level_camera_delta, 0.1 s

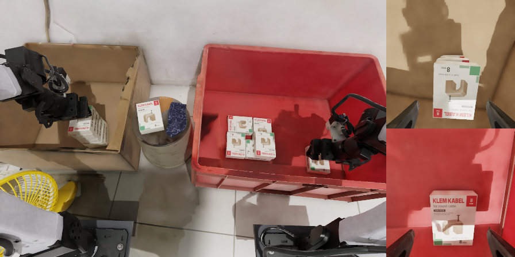R 431 660 212, 3 99 16, 99 -1 -13, 89. L -359 553 304, -3 97 25, 99 -1 17, 83. Camera 730, 0 90 43, 100 0 0

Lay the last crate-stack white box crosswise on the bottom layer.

R500518497500501501496 L500500500500500500501
